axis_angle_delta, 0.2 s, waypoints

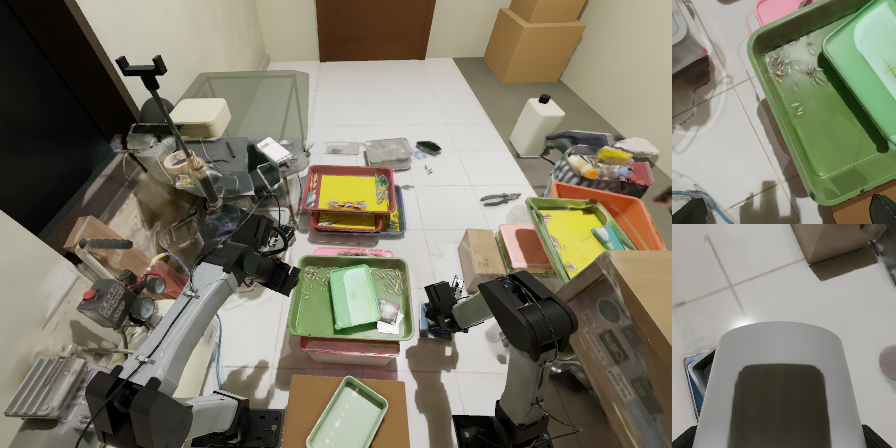R 333 -283 126, 46 -35 -81, -44 -89 13, 81. L 304 222 404, 39 -18 -90, -42 -91 0, 91. Camera -69 48 1041, 65 4 -76, 3 -100 -3

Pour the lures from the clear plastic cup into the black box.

right position: -0.8 1.2 1.2; rotation: 0.77 0.30 -0.56 13.3; gripper: 7.7
left position: 0.0 0.0 0.0; gripper: 9.2
